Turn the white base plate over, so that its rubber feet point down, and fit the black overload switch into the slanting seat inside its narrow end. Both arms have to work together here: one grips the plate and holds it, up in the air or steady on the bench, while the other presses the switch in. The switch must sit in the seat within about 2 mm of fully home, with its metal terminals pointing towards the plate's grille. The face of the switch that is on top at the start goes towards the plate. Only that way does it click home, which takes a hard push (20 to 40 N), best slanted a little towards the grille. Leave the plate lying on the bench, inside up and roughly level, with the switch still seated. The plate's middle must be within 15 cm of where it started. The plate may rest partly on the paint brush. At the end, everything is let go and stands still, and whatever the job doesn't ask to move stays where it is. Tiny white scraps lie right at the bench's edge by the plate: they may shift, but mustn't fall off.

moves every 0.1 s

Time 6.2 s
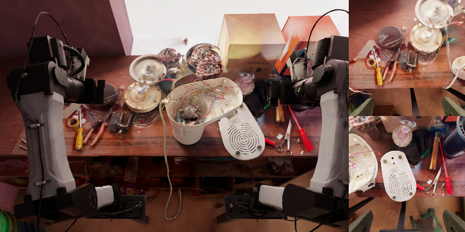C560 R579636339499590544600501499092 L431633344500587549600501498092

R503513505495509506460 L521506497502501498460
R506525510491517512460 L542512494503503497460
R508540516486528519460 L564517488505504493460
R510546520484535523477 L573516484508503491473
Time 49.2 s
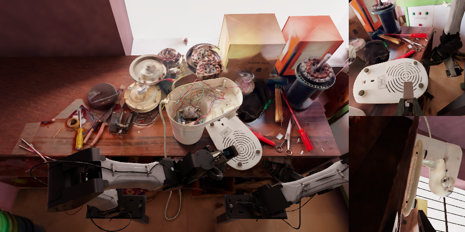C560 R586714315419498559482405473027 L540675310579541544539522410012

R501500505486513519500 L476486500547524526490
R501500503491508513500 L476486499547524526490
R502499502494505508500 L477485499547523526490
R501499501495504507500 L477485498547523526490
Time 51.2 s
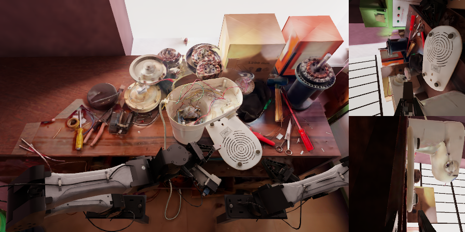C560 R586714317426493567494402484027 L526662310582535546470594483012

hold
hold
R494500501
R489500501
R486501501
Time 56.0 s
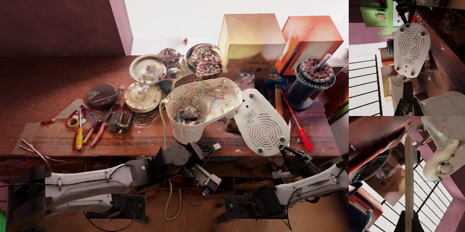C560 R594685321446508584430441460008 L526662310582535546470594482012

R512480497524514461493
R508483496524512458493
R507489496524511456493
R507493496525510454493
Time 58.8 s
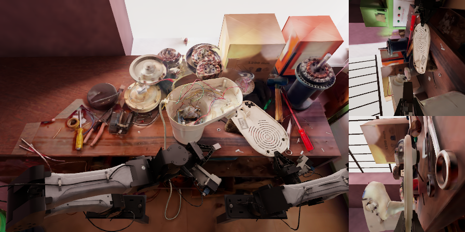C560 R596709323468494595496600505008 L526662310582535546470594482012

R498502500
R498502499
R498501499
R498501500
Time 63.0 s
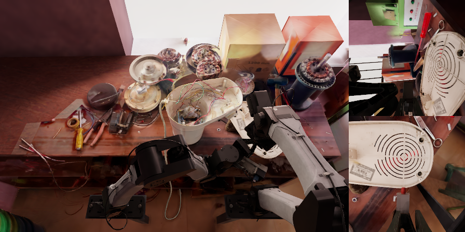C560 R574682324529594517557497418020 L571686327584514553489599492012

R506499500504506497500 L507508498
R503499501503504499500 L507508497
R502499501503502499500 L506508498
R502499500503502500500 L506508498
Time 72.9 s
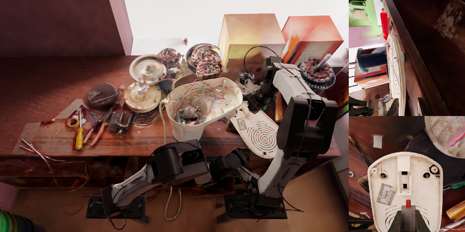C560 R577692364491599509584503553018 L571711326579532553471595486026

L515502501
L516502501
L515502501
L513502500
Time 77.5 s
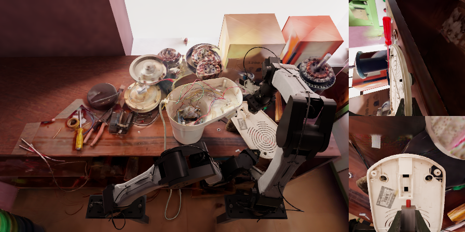C560 R577694365491599508585504553018 L581712326578532553473595483010

R488497516 L499500500497500499491
R489496515503500499490 L499500500497500499491
R491497513503500499490 L499500499497500499491
R491499512503500499490 L499500499497501499491
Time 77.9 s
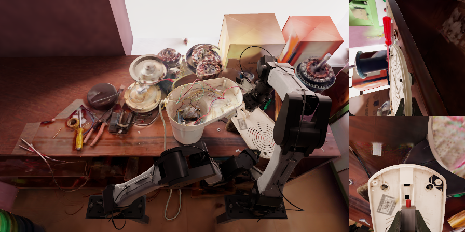C560 R574695368491599509584503554018 L581712326578532553473595483010

R492500512 L499500499497501499491
R492500512
R491500512
R492498511
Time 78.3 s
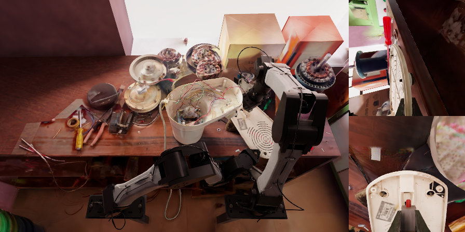C560 R573697370492599509584502554018 L581712326578532553473595483010

R494495509
R495494508503500500490
R496494508503500500490
R496494507
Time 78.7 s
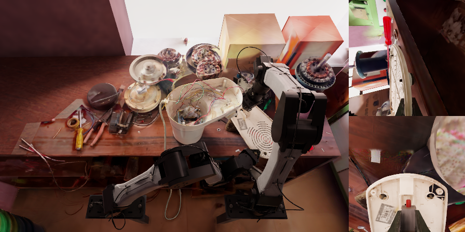C560 R573697370492599509584502553018 L581712326578532553473595483010

R496494506
R496495505 L500500498
R497497503 L500499498
R499498501 L500500498
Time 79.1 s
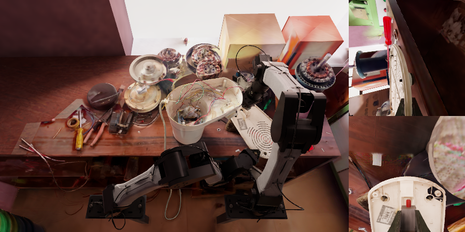C560 R572696371492599511584501554018 L581712326578532553474595483010

L500499497
L500500497
L500500497
R498500501501499499490 L500500497
R497501501 L500500497
R497503499 L500500497
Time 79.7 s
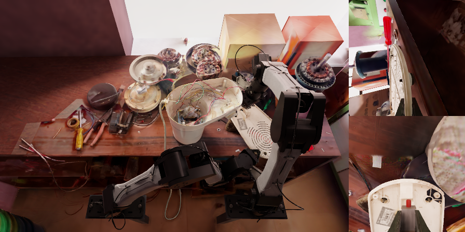C560 R571696372492599512584500554018 L581712326578532553474595482010

R499505497 L500500497
R501507495 L500500497
R502510493 L500500498
R502513490 L500500498
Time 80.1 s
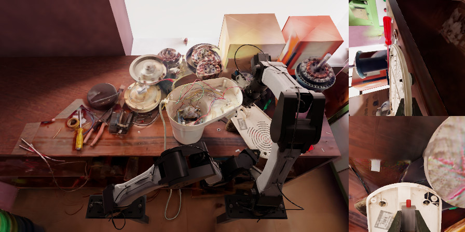C560 R571696374493599515584498554018 L581712326578532553474595482010

R502516488 L500500497
R503516487497500499490 L500499497
R503515487497500499490 L500500497
R503512487497500500490 L500500498
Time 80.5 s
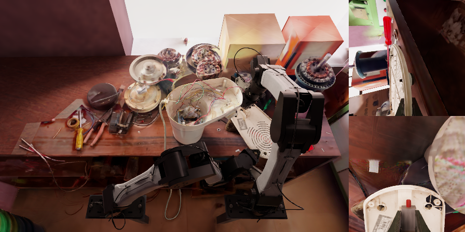C560 R571699374492598516584498554018 L581712326578532553474595482010

R503510487496500500490 L500500498
R504509487496500499490 L500500498
R504509487496500499490 L500500497
R504509486496500499490 L500499497
R504509486496500499490 L500500497
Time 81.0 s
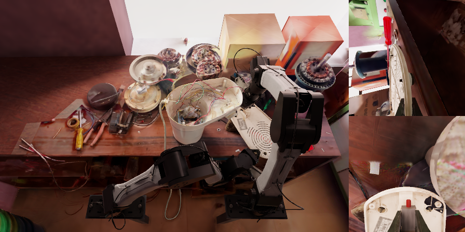C560 R570699374491598516584498555018 L581712326579532553474595482010

R504508486495500499490 L500499498
R504507486495500499490
R504507486495500499490
R504507488496500499490
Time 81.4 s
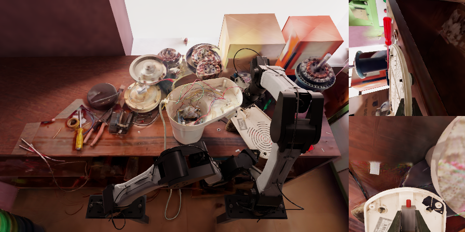C560 R570699374491598516584498555018 L581712326579532553474595482010

R504507488496500499490
R504506488496500499490
R504506488496500499490
R503501490496500499490
R502496492496500499490
R500491494497500499490
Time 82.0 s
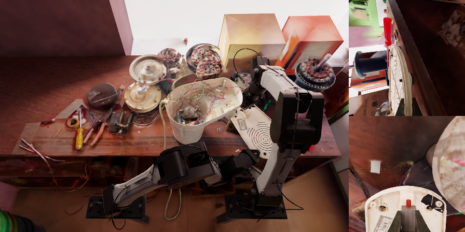C560 R570699373492599515584499555018 L581712326579532552474595481010

R500488497
R499486501
R499483510
R498482514505500500490
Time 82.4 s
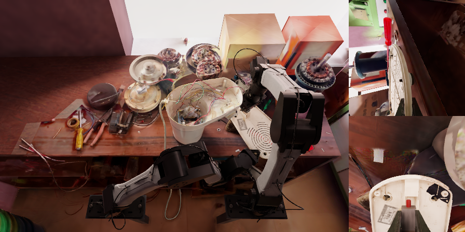C560 R571698370493599509584501555018 L581712326579532552474595481010

R497485514505500501490
R497488512504500501490
R497488512504500501490
R497489512504500501490
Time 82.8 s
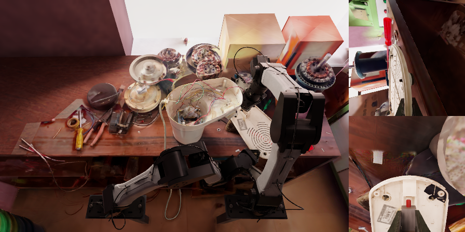C560 R571697370494599509584500555018 L581712326579532552474595481010

R497490511504500501490
R497493509503500501490
R497496505
R497498503
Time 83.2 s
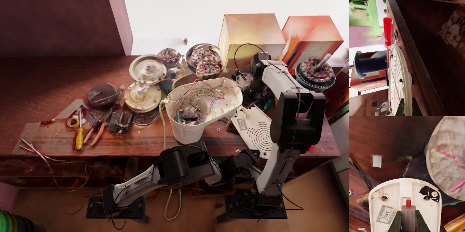C560 R571695373494599512584499554018 L581712326579532552474595481010

R497500501
R498500500
hold
hold
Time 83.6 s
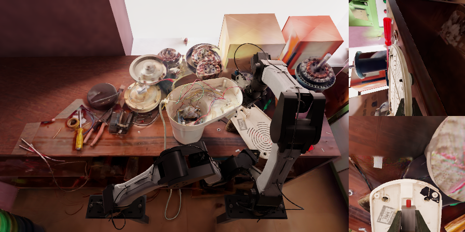C560 R571694373493599512584499554018 L581712326579532552474595481010

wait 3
R500503499
R500506498
R500507497
R500508496
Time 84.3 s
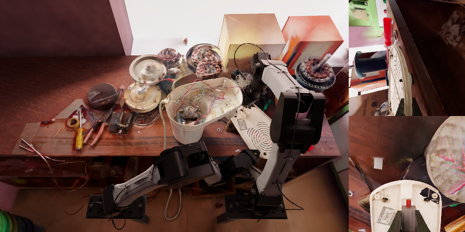C560 R571694373493599513584499554018 L581712326579532552474595481010

R499508495
R500508494
R500508493
R500508493
R500508493
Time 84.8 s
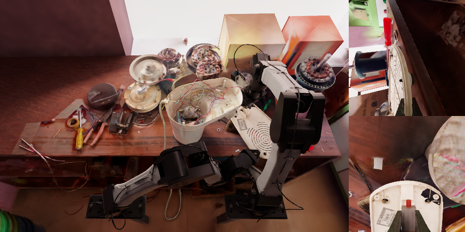C560 R571696373493599512584499555018 L581712326579532552474595481010

R500505495
R500501498
hold
hold
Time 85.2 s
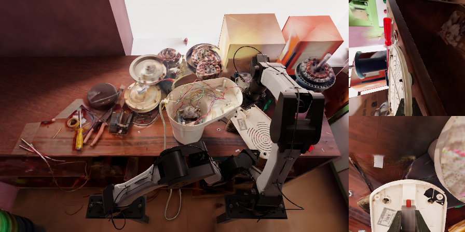C560 R570697372493599511584500555018 L581712326579532552474595481010

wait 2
R500498501
R501499500
R502499500500500498490
R502501500
R502502499
R504504499
R505506498
R505507498
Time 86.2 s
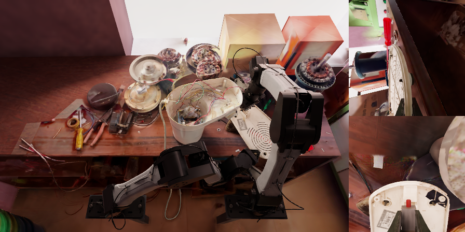C560 R570698371493599512584500555018 L581712326579532552474595481010

R506508497
R506507497
R506507498
R504505499
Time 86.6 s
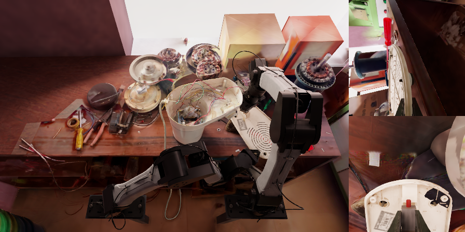C560 R571701370495599511584498554018 L581712326579532552474595480010

R503503499
hold
hold
hold
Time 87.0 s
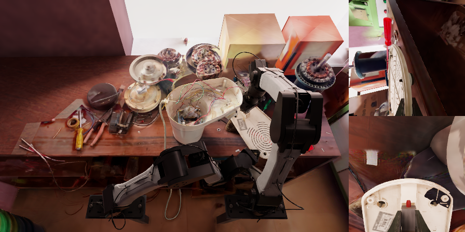C560 R572701370496599511584498554018 L581712326579533552474595480010

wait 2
R500499501500500502514
R499499501500500502509
R498499501500500501507
hold
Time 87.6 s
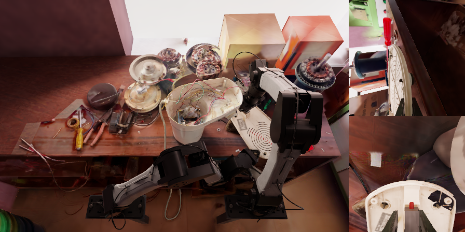C560 R571701370493599511584500554028 L581712326579533552474595481010

R503499501
R503500501
R503500501
R502495502
R501491503
R503485500495500495500
R506480498490500491500
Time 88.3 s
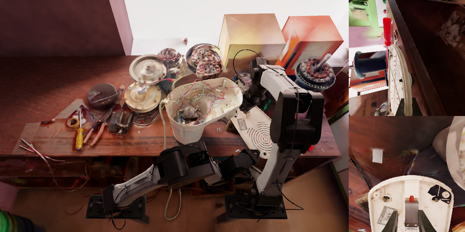C560 R571697369495600507584501554028 L581712326579533552474595481010

R506486502493500492500
R503499505497500494500
R501506502497500497500
R500506500497500498500
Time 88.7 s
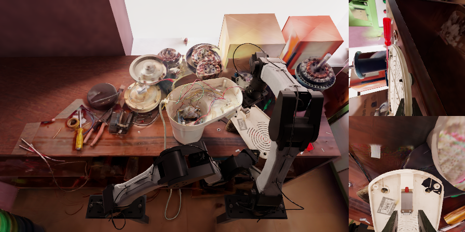C560 R573694370499600504584499555028 L581712326579533552474594481010

R499505501
R499504501
R498503501
R499502500
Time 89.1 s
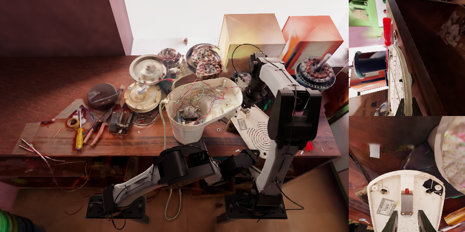C560 R572695370500600502584499555028 L581712326579533552474594481010

hold
hold
hold
R499501500500501499473
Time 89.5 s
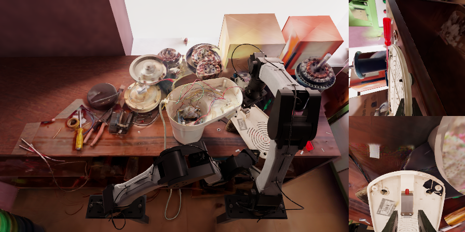C560 R572696370500600502584499555018 L581712326579533552474594481010

R499503499499502498473
R500505499499501499493
R501508498
R502509497
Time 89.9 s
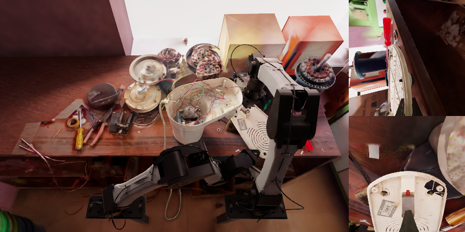C560 R572696370501600501584498554000 L581712326579533552474594481010

R503511495
R503517491497500500500
R503523485494500500500
R502529481491500500500
